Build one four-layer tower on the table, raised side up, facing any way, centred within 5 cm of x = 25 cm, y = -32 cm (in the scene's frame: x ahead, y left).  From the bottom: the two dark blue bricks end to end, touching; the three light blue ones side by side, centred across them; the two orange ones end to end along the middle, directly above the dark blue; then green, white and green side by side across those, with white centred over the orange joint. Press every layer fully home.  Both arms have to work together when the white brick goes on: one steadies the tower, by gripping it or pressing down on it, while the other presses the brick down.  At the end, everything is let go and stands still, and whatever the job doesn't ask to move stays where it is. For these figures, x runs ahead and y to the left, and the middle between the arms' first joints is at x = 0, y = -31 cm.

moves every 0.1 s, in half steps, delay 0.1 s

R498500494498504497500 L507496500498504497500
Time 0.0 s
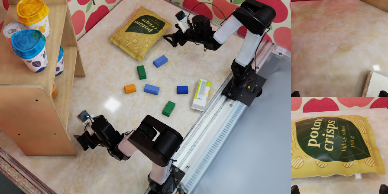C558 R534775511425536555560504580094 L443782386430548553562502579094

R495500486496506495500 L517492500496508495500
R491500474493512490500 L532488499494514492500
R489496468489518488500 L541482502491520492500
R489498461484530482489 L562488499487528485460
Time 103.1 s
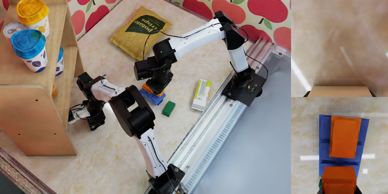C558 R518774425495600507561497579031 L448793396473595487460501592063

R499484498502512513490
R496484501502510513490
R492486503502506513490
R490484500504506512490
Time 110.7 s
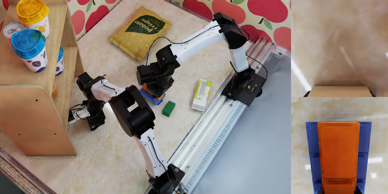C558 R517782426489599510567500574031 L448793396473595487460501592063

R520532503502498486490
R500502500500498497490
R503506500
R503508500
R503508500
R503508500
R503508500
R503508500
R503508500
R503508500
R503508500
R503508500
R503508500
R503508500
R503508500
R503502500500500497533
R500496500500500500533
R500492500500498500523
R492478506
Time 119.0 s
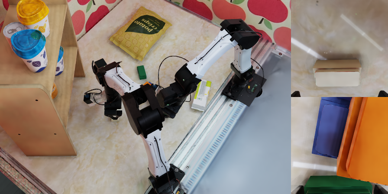C558 R530793415478597513547499588081 L474783408501600500498500600092

L499496498
hold
hold
hold
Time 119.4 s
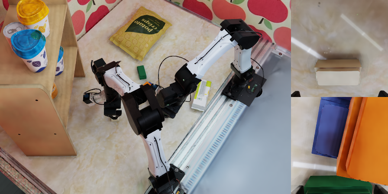C558 R530793415478597513547499588081 L474782408501600499497501600092

hold
R500496500 L499504498500500500490
R500494500 L497512500500500500490
R500494500 L496528498500500500494
R500494500 L498546497
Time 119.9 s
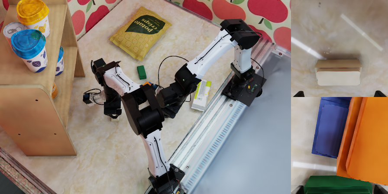C558 R530793415478597513547499588081 L474782408501600500497500600083

R500494500500500500469 L499556496
R500494500500500500469 L500560497
R500494500500500500483 L498548501
R500494500500500500488 L497538502
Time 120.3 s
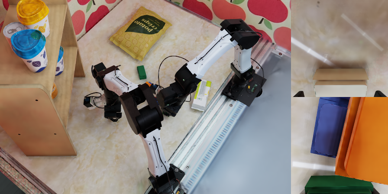C558 R530793415478597513547499588063 L474788407502600499497501600083

R499494498500500500488 L497526502
R499494498500500500488 L500520500
R499486498 L502520496
R497476500 L504518495
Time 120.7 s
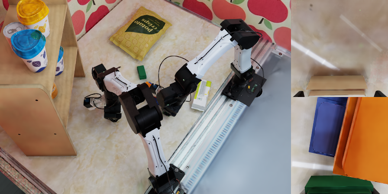C558 R531792415479597513547498588063 L473790408501600500497500600083

R495452496 L504518495
R493430498 L504516495
R492412499 L504514495
R492406503498504504490 L500510497
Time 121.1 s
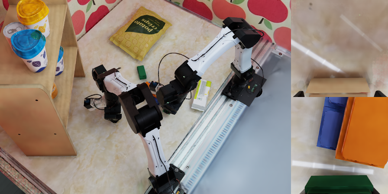C558 R530786415479597513547498588063 L473792408501600500497500600083

R488422514500510500490 L500504500
R482440526500516497490
R479464535502522496490
R479482535502526496490
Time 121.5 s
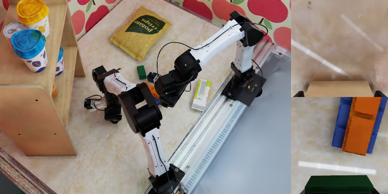C558 R527773415476596512550501587063 L473793408501600500497500600083

R480500530502526496490
R477508527502526496490
R475514526502522496490
R473514525503518498490
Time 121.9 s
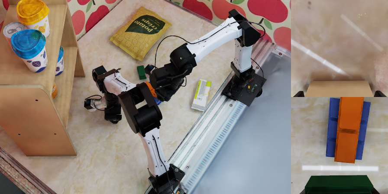C558 R524770419479597514559501581063 L473793408501600500497500600083

R475516521502514499490
R477516517502512499490
R479516515502512499490
R479518513503510500490
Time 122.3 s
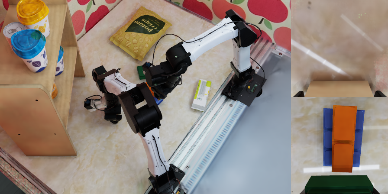C558 R521771422481597516563500578063 L473793408501600500497500600083

R483524510503508500490
R486524508501506502490
R486522508501506502490
R488520507501506502490
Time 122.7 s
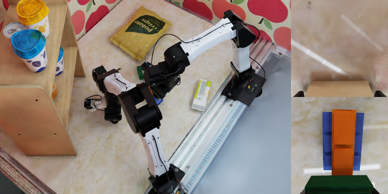C558 R520771423481597516564500577063 L473793408501600500497500600083

R490520507503506500490
R490522507502506499490
R490520507
R492518506
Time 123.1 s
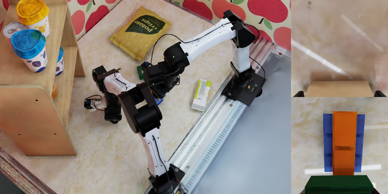C558 R520772423481597516565500576063 L473793408501600500497500600083

R495512504
R498504501
hold
hold
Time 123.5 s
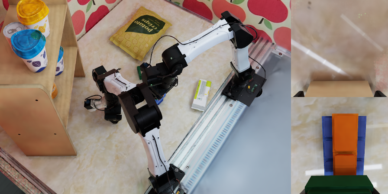C558 R519774423481597516566500575063 L473793408501600500497500600083

hold
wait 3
R502502509 L500500500500500500467
R503504515 L500500500500500500467
R500504517 L500500500500500500482
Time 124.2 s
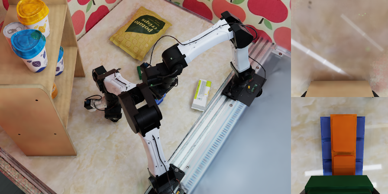C558 R519774424482597517567499575063 L473793408501600499497501600066

R498502511 L500500500500500500488
R495502504498496504490 L500500500500500500488
R496502498498494504490 L500500500500500500488
R496502498498494504490
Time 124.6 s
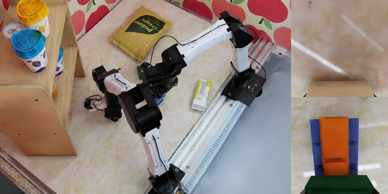C558 R520777426483597518568498574063 L473793408501600499497501600063

R495498496498494504490
R498500497
hold
hold
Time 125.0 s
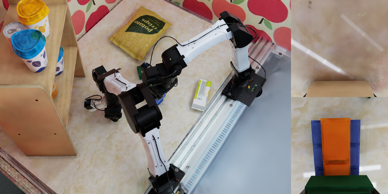C558 R519777426482597518567499574063 L473793408501600499497501600063

hold
hold
hold
hold
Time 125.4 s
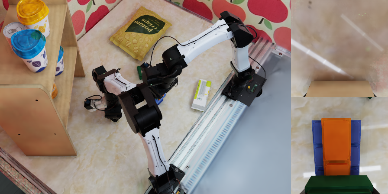C558 R519777426481597518566499575063 L473793408501600499497501600063

R499500496
R498502491499496498490
R498502491
R500502493
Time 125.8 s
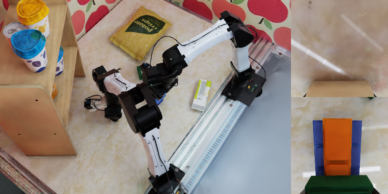C558 R519777426481597518565499576063 L473793408501600499497501600063

R498502491
R498502491
R498502491
R498502491
R497502492
R498502494
R496502495
R498502497
R498502497
hold
